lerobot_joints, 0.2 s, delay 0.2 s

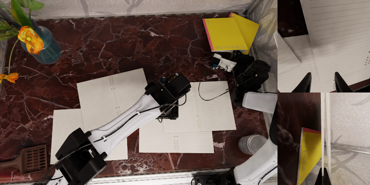R joints -17 122 50 54 -8 -93, 508 -435 68, 95 -15 -28, 28 -4 96, 2. L joints -53 136 116 -61 11 -48, 266 -117 48, -6 -24 -97, -11 -96 25, 41. Camera 154 8 758, 27 -3 -96, -6 -100 2
{"right_j1.pos": -16.9, "right_j2.pos": 121.8, "right_j3.pos": 50.5, "right_j4.pos": 54.2, "right_j5.pos": -7.6, "right_j6.pos": -93.1, "right_grip.pos": 2, "left_j1.pos": -53.4, "left_j2.pos": 135.7, "left_j3.pos": 115.9, "left_j4.pos": -60.6, "left_j5.pos": 10.6, "left_j6.pos": -47.8, "left_grip.pos": 43}

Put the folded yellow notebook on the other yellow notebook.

{"right_j1.pos": -16.9, "right_j2.pos": 121.5, "right_j3.pos": 50.6, "right_j4.pos": 54.3, "right_j5.pos": -8.7, "right_j6.pos": -93.3, "right_grip.pos": 0, "left_j1.pos": -53.4, "left_j2.pos": 135.7, "left_j3.pos": 115.9, "left_j4.pos": -60.6, "left_j5.pos": 10.6, "left_j6.pos": -47.8, "left_grip.pos": 43}
